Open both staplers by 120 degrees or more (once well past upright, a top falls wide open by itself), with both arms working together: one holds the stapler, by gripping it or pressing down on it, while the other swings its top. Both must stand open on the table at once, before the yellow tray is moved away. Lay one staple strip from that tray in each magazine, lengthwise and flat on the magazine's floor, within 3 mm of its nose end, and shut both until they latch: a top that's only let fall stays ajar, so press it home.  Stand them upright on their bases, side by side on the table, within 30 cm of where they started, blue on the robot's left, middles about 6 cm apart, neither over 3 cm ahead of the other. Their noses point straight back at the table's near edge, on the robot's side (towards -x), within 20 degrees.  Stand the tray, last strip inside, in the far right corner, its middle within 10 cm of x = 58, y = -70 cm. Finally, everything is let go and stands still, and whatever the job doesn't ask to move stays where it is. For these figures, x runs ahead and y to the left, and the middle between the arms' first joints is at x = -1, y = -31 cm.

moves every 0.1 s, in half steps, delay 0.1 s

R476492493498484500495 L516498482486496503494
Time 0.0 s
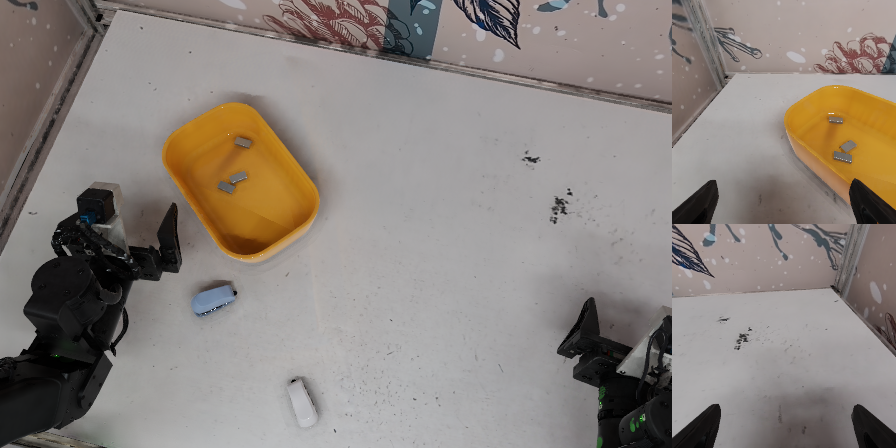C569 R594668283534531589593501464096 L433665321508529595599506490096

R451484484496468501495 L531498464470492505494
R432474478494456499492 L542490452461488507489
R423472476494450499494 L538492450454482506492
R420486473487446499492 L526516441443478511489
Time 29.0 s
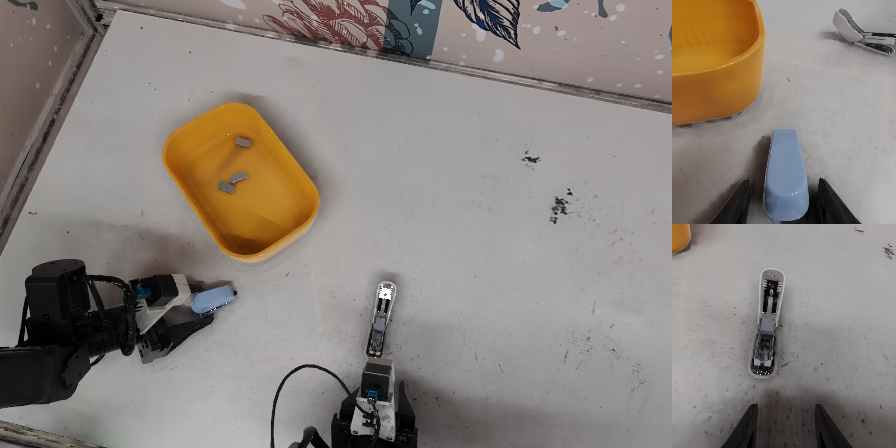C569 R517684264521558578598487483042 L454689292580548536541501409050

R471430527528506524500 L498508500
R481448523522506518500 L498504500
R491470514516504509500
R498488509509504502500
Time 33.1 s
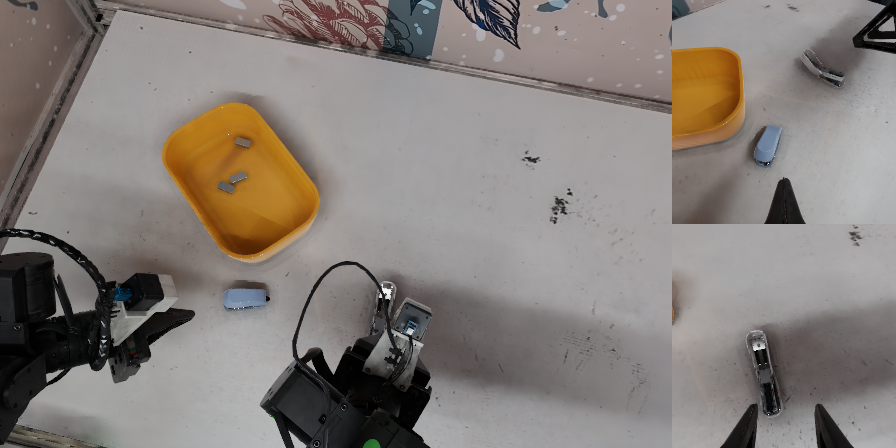C569 R519667274530570565590503456042 L455664283578555531539497408000

R506502499 L503480514510502498500
R506502499 L504486509505502497500
R506502499 L503492503
R506502499 L504498499
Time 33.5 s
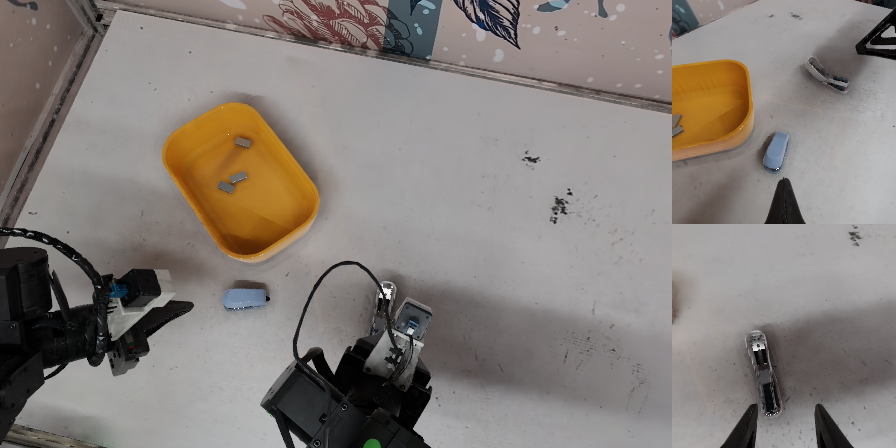C569 R519668274530571564590503456042 L456662285578553534539502408000

hold
hold
hold
hold
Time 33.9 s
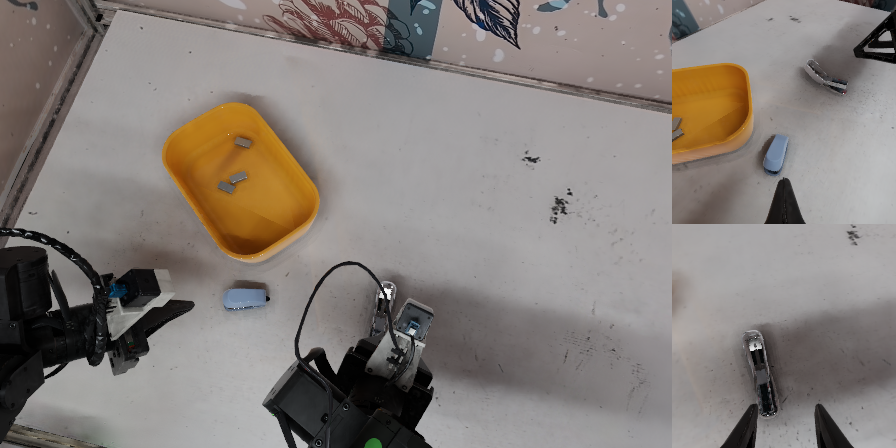C569 R520668274530571564590502455042 L456661285579552534539501408000

hold
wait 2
R512492506491510506495 L500520510504512499517
R523484511480520513495 L499538523506524499517
R531478518471530519500 L498550535510534498531
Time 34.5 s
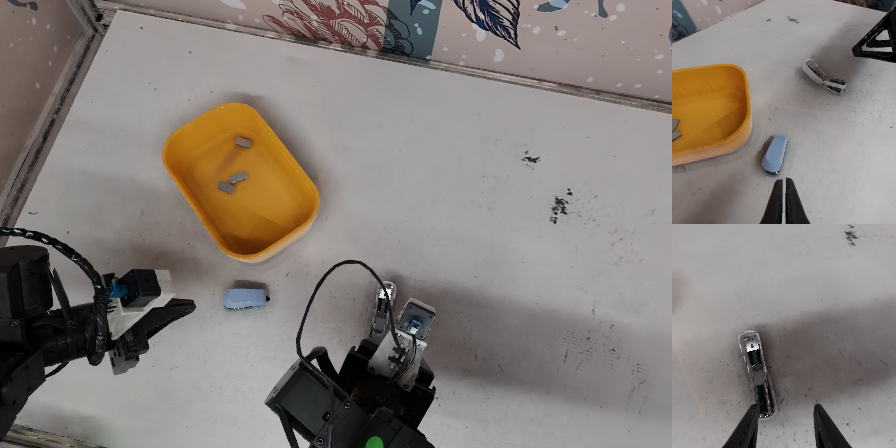C569 R522668274532572562589500454039 L456663286580552531536501407010

R522474518469534527500 L499552539516540496519
R521486510463532529500 L502544536523542493528
R520498500459532528500 L504536534526544490518
R520500498458532530500 L505524513519534492509
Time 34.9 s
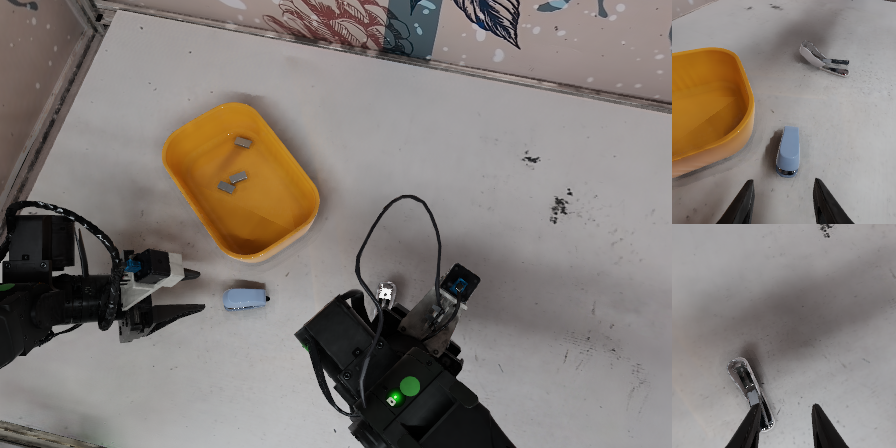C569 R528662280533581548579504439038 L455673294585550518520501402048

R518496498460532532500 L505510495511522495500
R518494498463532535500 L503496479505512497500
R516492498463532537500 L501496479501506496500
R514492497464534539500 L502496481497504497500
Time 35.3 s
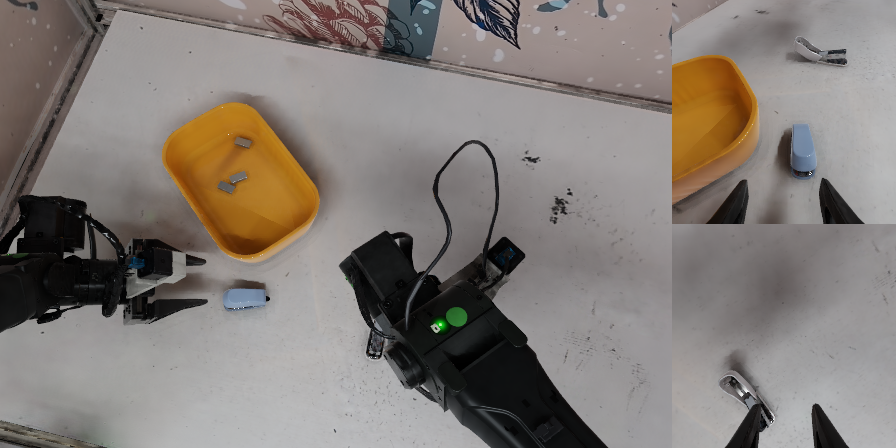C569 R535659282528591529566503425038 L456676296587548513510509401053

R510492500466534538500 L500498484495502497500
R508492498468532540500 L501498485495502497500
R506490499468532542500 L500498490
R506486501471532543500 L500500492
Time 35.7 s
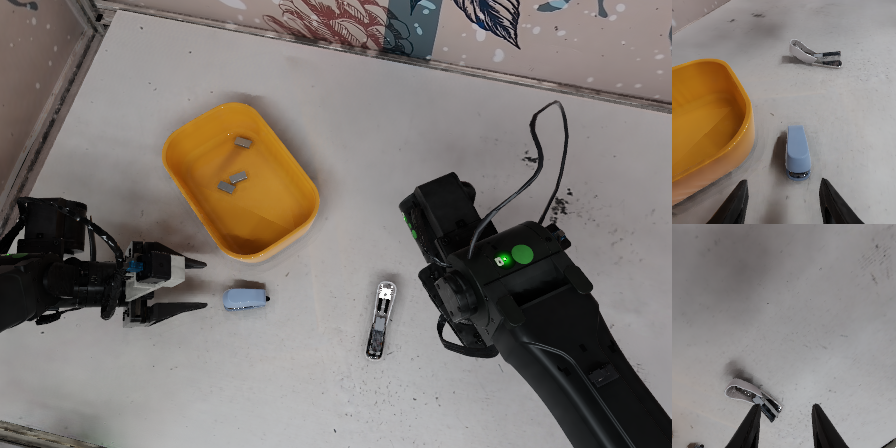C569 R541656285517598513551503414038 L456675295588547511508508401053

R505484503473532545500 L499500496
R505484503474532547500
R503484503476532548500
R499484506478532548504
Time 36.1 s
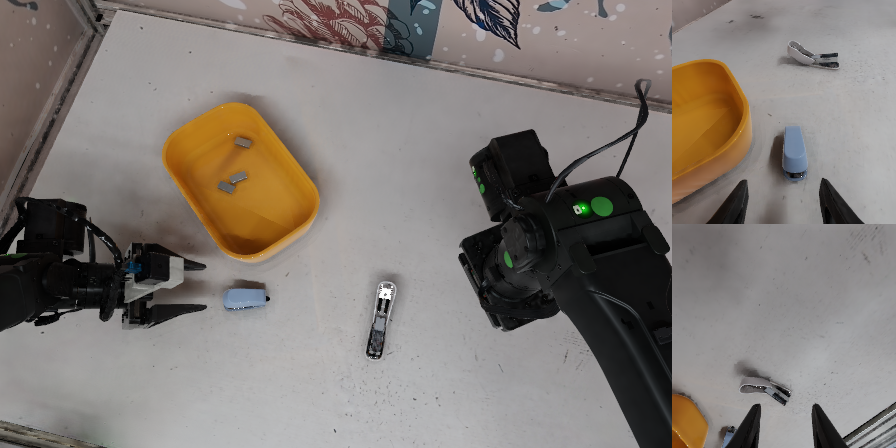C569 R547653288500600503535503406038 L456675295588547510508507401053

R495484505481528543500
R489486505484522538500
R482490500488514529500
R480492500490512527500
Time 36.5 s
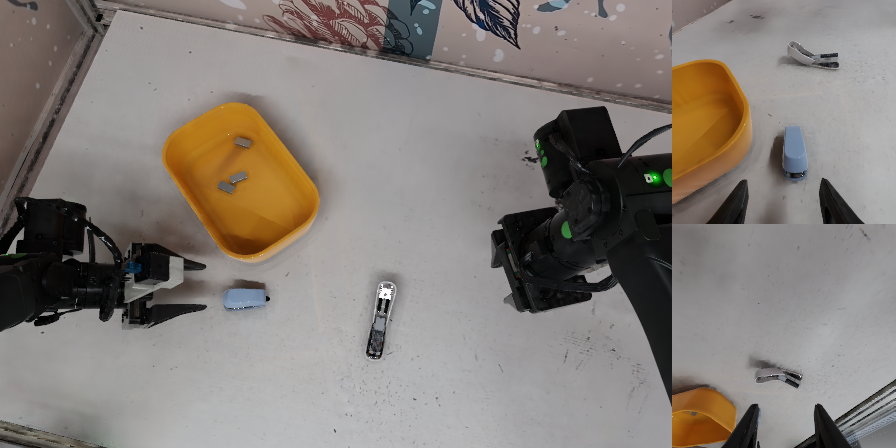C569 R551651290484599499521503402041 L456675295588547511508508401053

R482492504491514525500
R488490509492516526500
R492488512492516526500
R492488512492516526500
